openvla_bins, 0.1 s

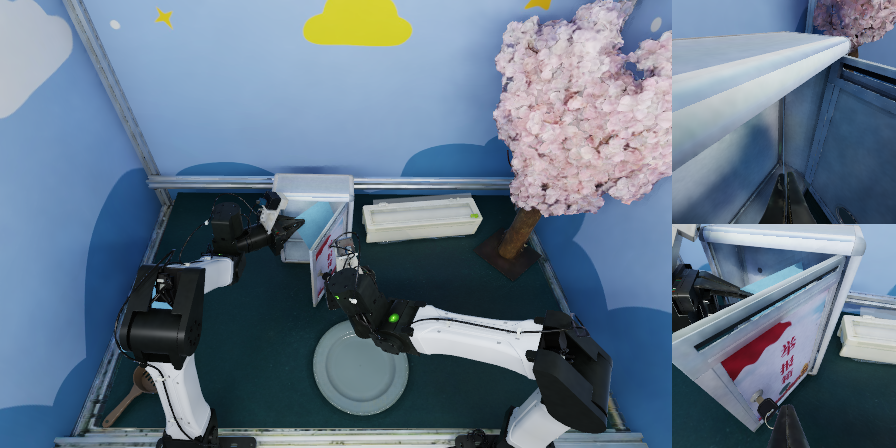R 7 97 817, -27 -42 86, 96 -22 20, 0. L -91 -5 919, 83 -31 46, 55 62 -56, 1. Camera 895, 1 -64 -76

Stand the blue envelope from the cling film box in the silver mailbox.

128 128 128 128 128 128 0 128 128 128 128 128 128 0
